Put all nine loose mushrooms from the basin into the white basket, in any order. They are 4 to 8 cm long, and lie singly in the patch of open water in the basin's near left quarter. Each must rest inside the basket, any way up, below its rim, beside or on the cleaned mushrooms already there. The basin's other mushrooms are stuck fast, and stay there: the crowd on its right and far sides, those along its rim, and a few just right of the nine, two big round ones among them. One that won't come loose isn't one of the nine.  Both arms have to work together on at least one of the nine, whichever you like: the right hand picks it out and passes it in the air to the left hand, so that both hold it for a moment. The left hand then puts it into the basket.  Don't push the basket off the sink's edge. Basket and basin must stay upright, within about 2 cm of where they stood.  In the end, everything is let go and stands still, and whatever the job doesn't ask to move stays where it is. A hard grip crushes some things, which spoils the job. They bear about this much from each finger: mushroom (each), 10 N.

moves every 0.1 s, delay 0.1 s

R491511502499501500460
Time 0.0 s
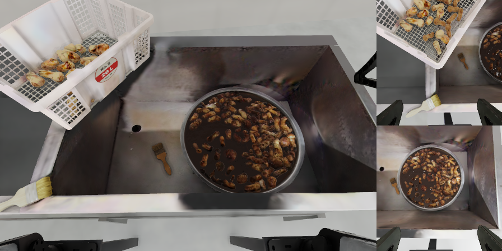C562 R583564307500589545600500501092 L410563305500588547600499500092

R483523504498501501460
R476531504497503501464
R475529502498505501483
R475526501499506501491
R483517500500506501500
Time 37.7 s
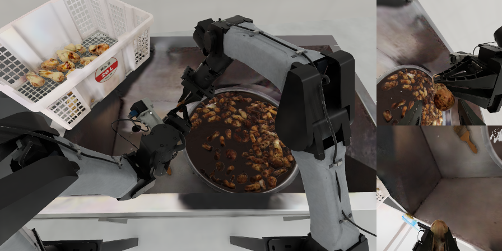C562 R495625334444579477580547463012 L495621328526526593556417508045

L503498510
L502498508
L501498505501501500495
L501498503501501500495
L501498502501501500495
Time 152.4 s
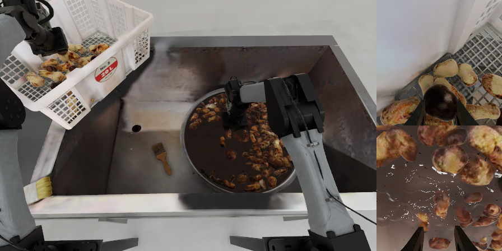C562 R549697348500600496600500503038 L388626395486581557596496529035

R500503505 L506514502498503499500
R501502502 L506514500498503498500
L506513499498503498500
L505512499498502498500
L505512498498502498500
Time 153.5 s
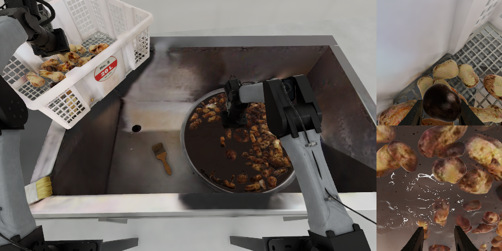C562 R549699351501600499600499503038 L388629396486582556596497528048

R502526498499503500500 L503495499
R502523498499503500495 L502488499
R502519500500502500495 L500479499502500501500
R502514500500502500495 L501469493503500501500
R502511499499502500495 L503462486503500501500
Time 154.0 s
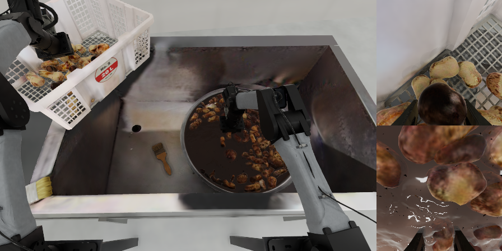C562 R549709350501600498600499502033 L389631395488582556596495527053

R502506499499502500495 L505452477
R502502500500502500495 L506444476504499502500
R502502497499502500495 L504435482507499503500
R502502496499502500495 L504424485510499503500
R503502496499502500495 L505421483510499503500
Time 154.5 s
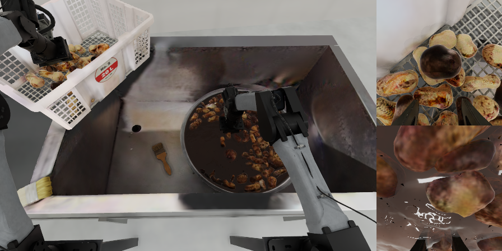C562 R549711351501600499600499502024 L392627384491586549596495527053

R503502496499502500495 L507427482509499503500
R503502495498502500495 L510431481510499502495
R503502495498502500495 L513434479510498501495
R502502495 L513437480510498501495
R502502496 L515436480512497499495
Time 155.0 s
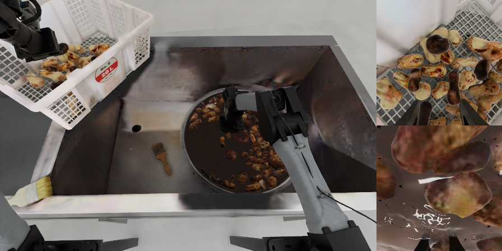C562 R549711351501600499600499501019 L395613374491586551596495526049

R501502495 L517437477514497497495
R501502496499500500509 L517440478514497496500
R501502497 L520441479515496495500
R501502496 L525442479516497494500
R501502496 L526447480516497494500
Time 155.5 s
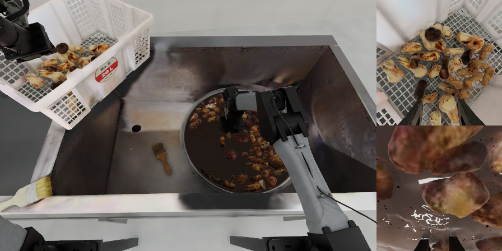C562 R549711351501600499600499500020 L401601363492583555595489529044

R499495502501500500500 L529450480516497493500
R498488508502500500500 L531454478516497492500
R498484511503500501500 L531459478515497492500
R497476511503500501500 L534463479515496491500
R497468510503500501500 L536467480516496490500
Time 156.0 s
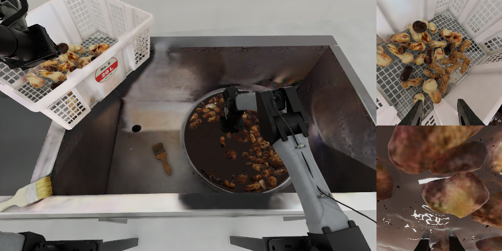C562 R550711351501600499600499500020 L412594353498577563593479529044

R495462512504500501500 L536470481515496490500
R491448516505500502500 L534473480514496490500
R486435521506500503500 L533475481515495490500
R482427526508501505500 L532478480514495490500
R477426527508502507500 L531480480514494490500
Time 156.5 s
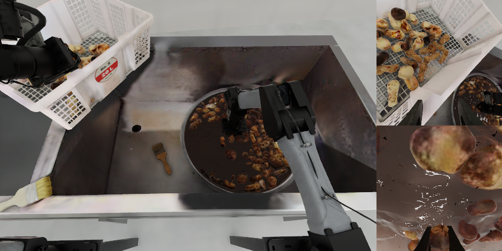C562 R551704345502600492600498499020 L428593344507570571590465526044

R474429521506503510500 L530482480514494490500
R472434515505503511500 L528483481514494489500
R467435512504503512500 L527485481513494489500
R464435510503503513500 L527487481513493489500
R461435511503503513500 L527488482513493489500
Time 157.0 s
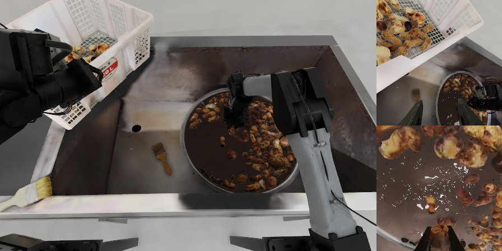C562 R547686345495599490600504493020 L443596335514561578585452523044

R458435509503504514500 L525489482513493488500
R456435508503504515500 L524491482513493488500
R456435508503504515500 L523491483512493487500
R455435506503504515500 L523493483511493487500
R454435506502505515500 L523494484511493487500
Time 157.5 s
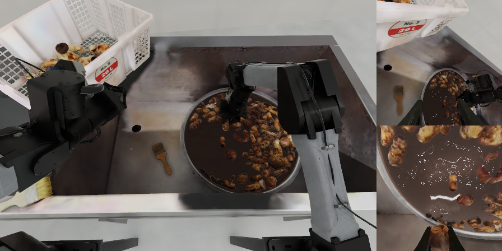C562 R538672342482597484598515485020 L458602326521552583578440518044

R453435506502505516500 L522494484511493487500
R452434507503505516500 L522496486511493487500
R460443514506503513500 L511494493508493491500
R459440514507503514500 L512499492506494492500
R457437513506503514500 L516498492508494490500
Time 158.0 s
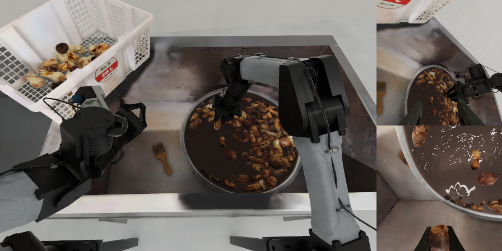C562 R527661338470593478594524475020 L469607318525542587570430513044

R453432509504503515500 L524503490508495489500
R459440512507502513500 L513501494506495492500
R457438511507502514500 L513500495506494492500
R457436508506503514500 L519498495507495490500
R462442509506502512500 L515498496506495492500
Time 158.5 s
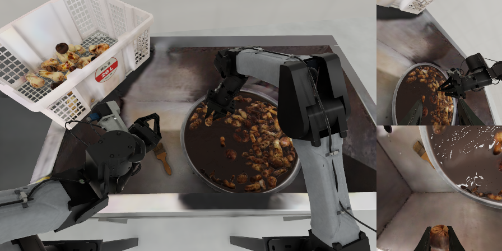C562 R518652336462589475590530469020 L478612314529535589564424509044

R459438508506502513500 L515502501505495492500
R457437506506502513500 L518499505506495491500
R457436505506502513500 L522502505505496491500
R458436505506501513500 L522496507506496491500
R467444507507500511500 L517484509507496490500
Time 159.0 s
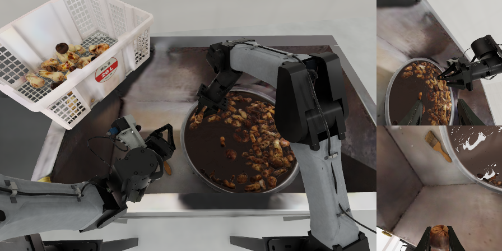C562 R509644334455585473586534463020 L486621312530532590562422508044

R471447507508500511500 L513482513506496492500
R473449506508500510500 L512481516505496492500
R472449505508500510500 L513481517505497492500
R472449505508499509500 L512481516505497492500
R473449506508499509500 L511481515506498493500
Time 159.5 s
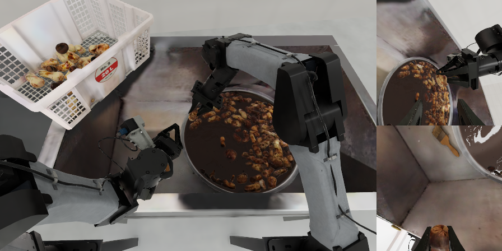C562 R504639333451583472584536460020 L490624314530531590560421507044

R474450506509499509500 L511480515505498493500
R476453505508499509500 L510481515505498493500
R476453504508499509500 L510481516505498493500
R477453505509498509500 L509482514505498494500
R479454506509498509500 L508480512505498494500
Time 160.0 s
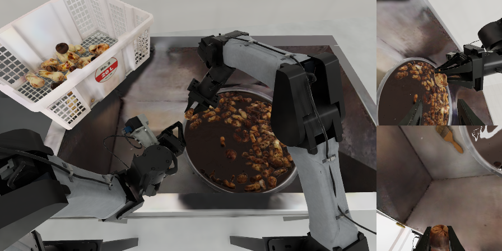C562 R501637333450582472583537458020 L492625316530531590560420507044

R480454507510498509500 L507478511505499493500
R482455507510498509500 L506478510505499493500
R482456507510498508500 L506478510505499493500
R483457506509497508500 L506478509505498494500
R485462506508498507500 L505482508504499495500
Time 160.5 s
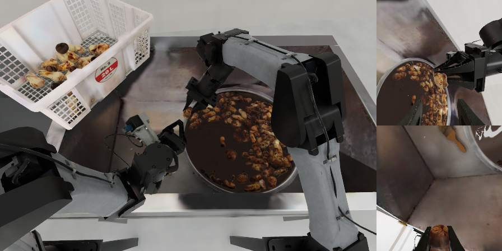C562 R499633333448581473582539459020 L492624318530529591558419507044

R490474504506498505500 L503486505503499496500
R496489501503499502500 L501489503502499497500
L501492502
R501504499 L500492501
R501504499 L500494501
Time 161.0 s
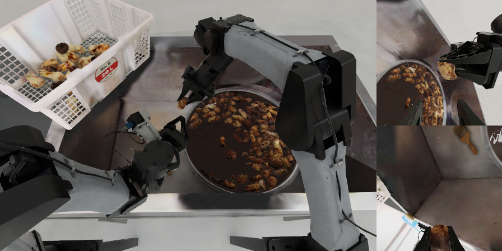C562 R496624335444580478580547463020 L494621319530526592556417505044

R501504499 L500496500
R501504500
R501504499
R501504499
R501504499
R501504499
R501504499
R501504499
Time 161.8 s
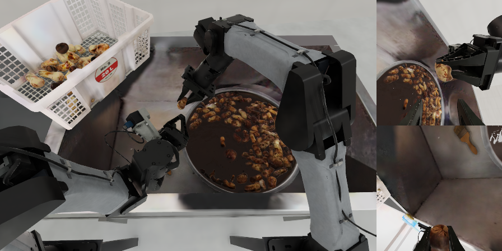C562 R496624335444580478580547463020 L494620319530525592555416505044

R501504499
R501504499
R501503499
R501503499
R501503499
R501503500
R501503499 L500497510500499501500
R501503499 L499494519500497502500
R501503500 L498495519500497502500
R501503499 L500500517
R500502500 L502506515
L503510514499502503500
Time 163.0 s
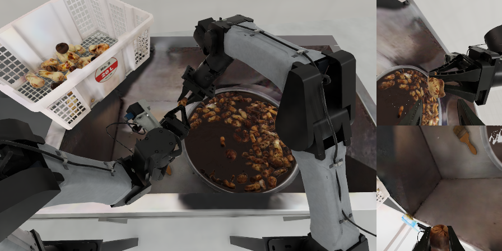C562 R496625335444580478581546463020 L494616325527523594553415506044

L504517512497503505500
L504521509496503505500
L505520508497503505500
L504520507497503505500
L503521507496503506500
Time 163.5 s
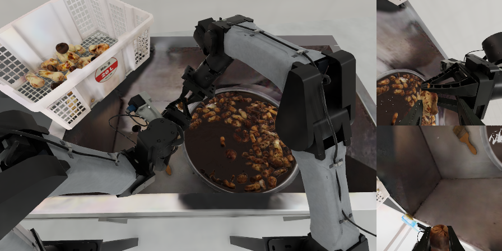C562 R496625335444580478581546463020 L495615330526521594552415505044

L504520507497503505500
L504519506497503505500
L504519503497503505495
L504517501497504504495
L503516500497504504495
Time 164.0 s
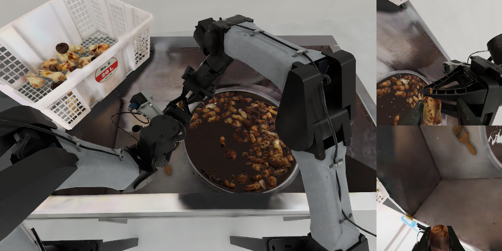C562 R496625335444580478581546463020 L495617332525522594553415506041

L503515500497503504495
L503515500497503504495
L504513500497503503495
L503509499498503502495
R499498500 L502505499499502501495
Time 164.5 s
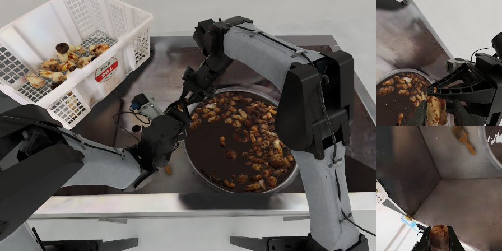C562 R496626335445580478581546463020 L495620333526525593555417507032

R499498500 L501502500500501501495
R499498500 L500501500500500500495
R499497500 L500500500500500500495
R499498500 L500499500500499499495
R499498500 L500499500500499499495
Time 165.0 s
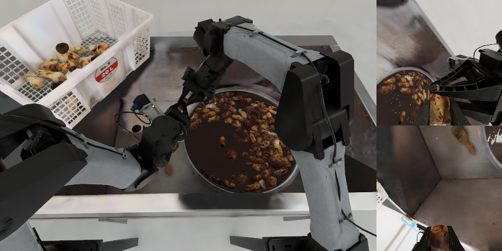C562 R496626335445580478581546463020 L496621333527526593556417507024

R500498500 L500498500500499499495
L500498500500500499495
L500498500501500499495
L500498500501500499495
L500498500500500499495
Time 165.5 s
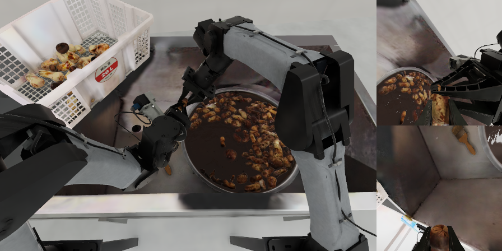C562 R496626335445580478581546463020 L495621333527526593556418507020

L500498500501500499509
L500498500
hold
hold
hold
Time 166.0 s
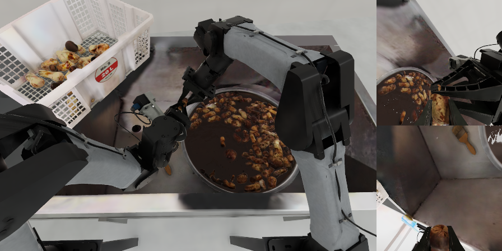C562 R496625335444580478581546463020 L495621333527526593556417507020

hold
R499499499500500500519
R500499499500500500519
R500500500500500499510 L499502499
L499503499
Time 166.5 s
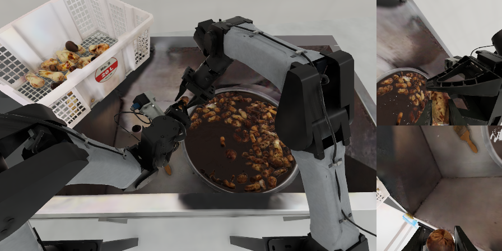C562 R496625334443579477580547462038 L496620333528524593555416505020

R501500503 L499503499
R501500503 L499503499
R505499510 L495500487
R508499517 L492496475
R511502523 L481486472498499501500
R515511523 L475472476498498500500
R518514522 L473468483499497498500
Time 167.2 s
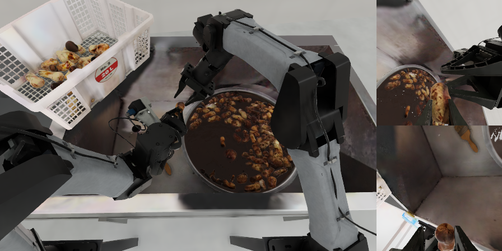C562 R496623336444579476581546464038 L491619326527529592558419509019

R522519519503500498500 L471466493498496497500
R524522517504499496500 L468471500496496499500
R526525514504498495500 L464469505495496499500
R523525511502499495500 L474475505497497497500
R524529508502499494500 L478473507497498497500
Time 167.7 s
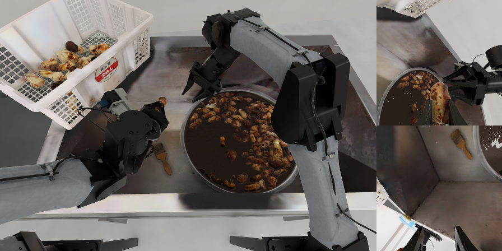C562 R502625340445581478582547466038 L480608324522535591559421516019

R526534506502499493500 L477473509495498498500
R529536505502498492500 L474462514495497497500
R526526505502499493500 L484460514500498494500
R526524506503499493500 L484461514500499494500
R527525505504498493500 L479468513496499497500
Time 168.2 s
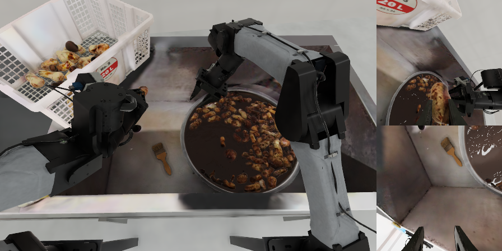C562 R508634341450584479585543469038 L469601328518544588559424526019

R529526505504498492500 L473463516495497498500
R525519505504498493500 L483463514499499497500
R525517506505498493500 L482463514500499497500
R526518505505498493500 L477468513497499499500
R529520504505497492500 L470465516496497500500
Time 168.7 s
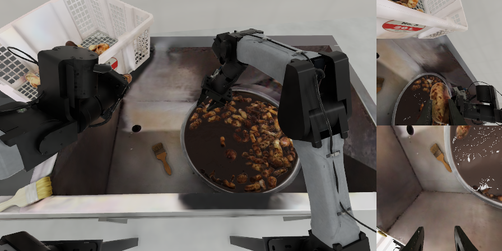C562 R514642341456588480589538474038 L459594332513554583557428538019

R526513506505498493500 L480468514
R525513507506498493500 L479472515498499499500
R525515506507498493500 L474479515494499501500
R528518504506497492500 L468477519493498501500
R525510505505498493500 L478481516497500501500
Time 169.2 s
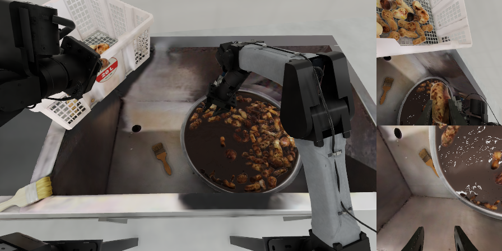C562 R520651341463591482592533479038 L446584337508562578555432549019

R524509508507498493500 L477485516497500501500
R524513507507498492500 L472489516494499502500
R527516505506497491500 L464488520493498502500
R523509506505498493500 L474488517496499502500
R523512507506498492500 L475493517497500502500
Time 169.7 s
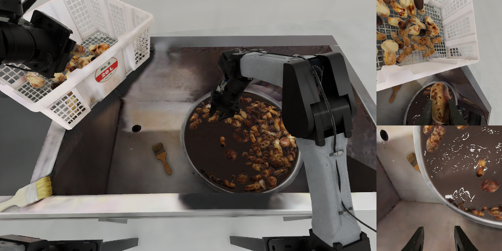C562 R526658341471594485595527484038 L433580343503570572553438558019

R524517506506498492500 L473499518495500502500
R526522503505497491500 L464503522493498502500
R523516502503498492500 L473503517495499502500
R523519502503498492500 L479509518496499502500
R522525502504498491500 L481516519496499502500
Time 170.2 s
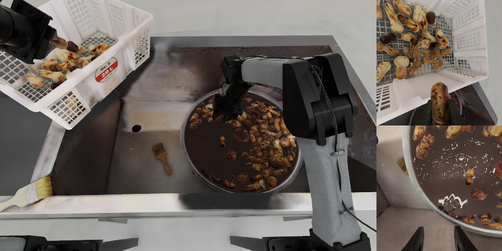C562 R530663342477597490597522490038 L421581350499575566551444565019

R524531500503497490500 L476524524494498502500
R523527497500498491500 L480520517495499502500
R522531496500498491500 L484521517496499502500
R522536495500498491500 L486522518496499502500
R523541494500498490500 L484529523496498502500
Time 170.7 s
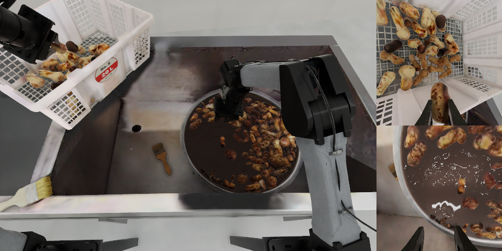C562 R533669344483598495599517495038 L415591356496580559551450570019

R521535492498499491500 L486525519497498502500
R520534493499499491500 L488526518
R519534495500499491500 L488524521
R519538494500498490500 L487532522
R518534491498498491500 L489531514
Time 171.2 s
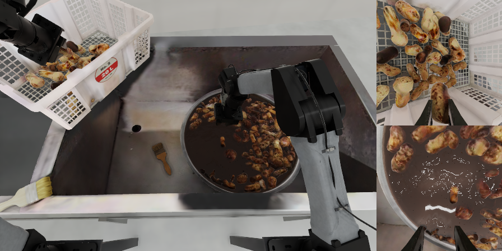C562 R537678344490599498599510498038 L411601364495581558550452572019

R518535491498498491500 L491536512
R516534494500498492500 L493537513
R514534495500498492500 L493541512
R513532493499499492500 L493542508496500500500
R511524494499499493500 L494531502496500500500
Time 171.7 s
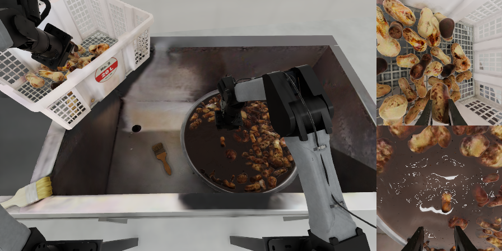C562 R540688343496600498600504501038 L409613371494581559550451572019

R508520498500499495500 L495526502497500500500
R506517501501499496500 L495522503
R506518501501500497500 L495525503
R505517501501500497500 L496526502497500501500
R505515502501500497500 L496523501
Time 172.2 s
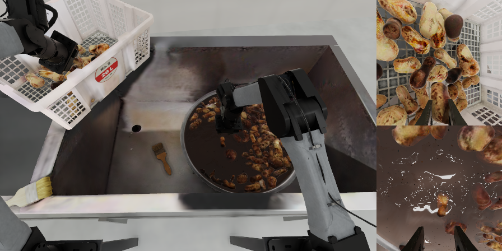C562 R541693341499600497600501501038 L409619373494581558550452572019

R505514502501500497500 L496520501
R505514503501500497500 L496519501
R505514503501500497500 L496520501
R504513504501500497500 L496518501
R504511504501500497500 L496515500
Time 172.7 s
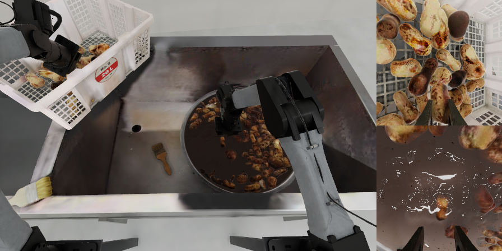C562 R541695341499600497600501501038 L408623375494581558550452572019

R504509504502500497500 L496512500
R505508503501500497500 L496510500
R505508502501500497500 L496510500
R505508502 L496510500
R504507501 L496510500
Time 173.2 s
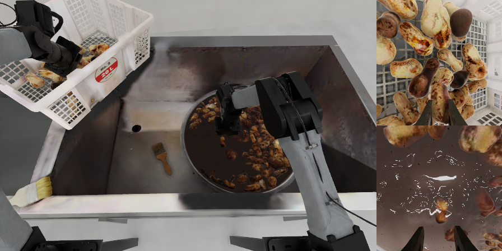C562 R541696341500600497600500501038 L408624375494582557550453572019

R503505501 L497509499
R501502502 L498505499
R500500503 L499502499
hold
hold
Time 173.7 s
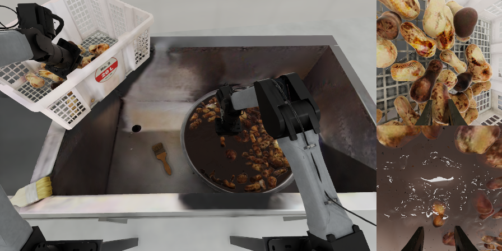C562 R542697342502600498600498501038 L408626375494582557550453573019

hold
L500502499
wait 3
R500508496500502500500 L500501499500500500524
R499517492500505500500 L500500500500500500524
R500524490499505500500 L500500499500500500513
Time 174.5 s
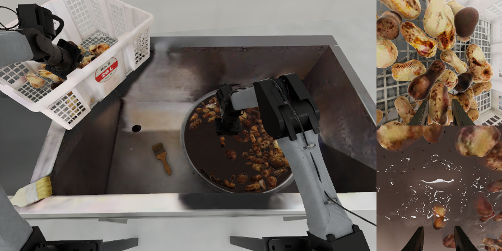C562 R542699343501600500600499501038 L408627375494582557550453573036

R501528488497504500500
R501525490497503500495 L500493501501500500500
R499520497499503500495 L500486502503500500500
R498513501500502501495 L501477497
R498510502501502501495 L501469492
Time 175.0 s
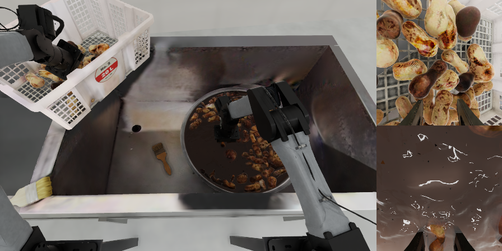C562 R543709339502600497600498499033 L407627374494582556550454573043

R499506500500502500495 L503456486
R499502499500502500495 L504441484503500500500
R500502498499502500495 L503442488505500500500
R500502497499502500495 L505441490506500501500
R500502497499502500495 L506441487506500501500
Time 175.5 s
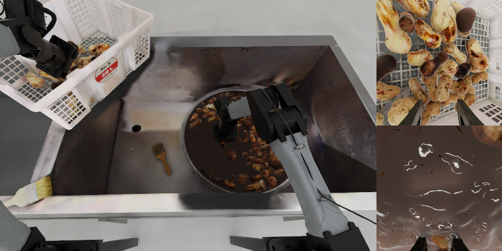C562 R542710340501600498600499499024 L408618368494584553550456575043

R501502496499502500495 L507446489506500500500
R501502496499502500495 L509441489507500500500
R501502496499502500495 L512441486506500500500
R501502497499501500495 L511446489507499500500
R501502497499501500495 L515441490511500500500
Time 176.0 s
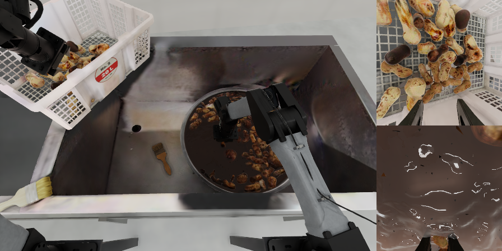C562 R542710340501600498600499498018 L409608360494586551550458576043

R501502497499500500495 L519439486512502500500
R502502497 L518448484510502499500
R501502497499500500509 L522456478509502499500
R501502497 L527464474508503498500
R501502497 L526471477507503498500
